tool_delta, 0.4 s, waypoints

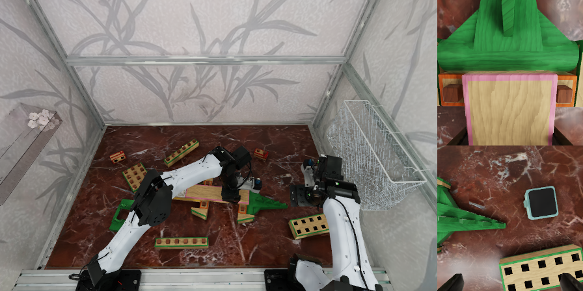R 288 705 361, 0 91 42, 100 0 0, 82. L 64 819 426, 26 97 -5, -12 -2 -99, 63. Camera 876, 0 77 64, 100 1 0

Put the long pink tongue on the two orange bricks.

R500500500500500500500 L498498489503497503458
